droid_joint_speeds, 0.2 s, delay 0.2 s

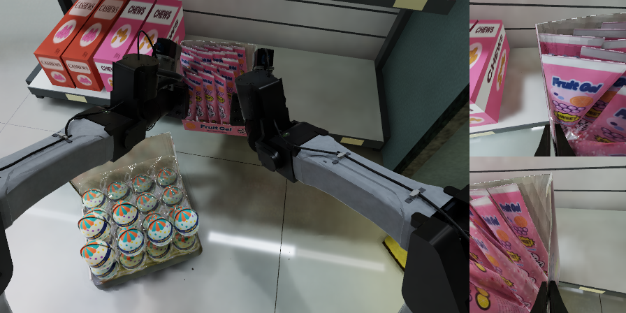R joints 33 105 80 -1 29 18, 493 -89 158, 92 2 -39, -1 -100 -7, 5. L joints -26 111 86 1 -2 -5, 528 63 144, 84 -36 -41, -36 -93 7, 7. Camera 9 -17 641, 56 -5 -83, -3 -100 4

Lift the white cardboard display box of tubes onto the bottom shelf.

[0.00, 0.00, 0.00, 0.00, 0.00, 0.00, 0.97, 0.00, 0.00, -0.01, 0.01, 0.00, 0.00, 0.96]
